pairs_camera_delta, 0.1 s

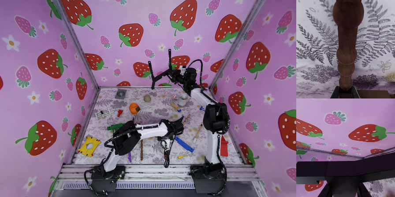R 150 -192 900, -73 -49 47, 19 52 83, 32. L 110 278 858, -1 44 90, -100 2 -2, 16. Camera 882, -1 -64 -77

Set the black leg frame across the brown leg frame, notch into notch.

R: position x=+0 y=+0 z=+0 rotation rx=+0.1 ry=+0.0 rz=+0.0 grip=-32 | L: position x=+7 y=-48 z=-16 rotation rx=+1.8 ry=-0.3 rz=-6.1 grip=-16
